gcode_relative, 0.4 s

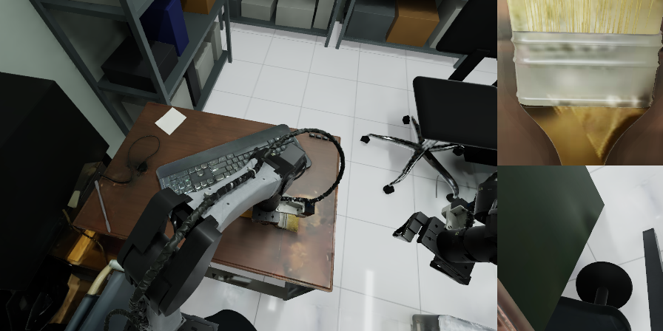R 296 -259 133, 11 16 -98, -41 -89 -19, 93. L 322 78 42, 0 -1 -100, -99 -12 0, 51. Camera 88 64 705, 48 13 -87, 26 -97 0

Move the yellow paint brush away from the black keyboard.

T2 G91 G1 X-0.8 Y0.3 Z-20.2 A0.0 B0.0 C0.0 S51.5
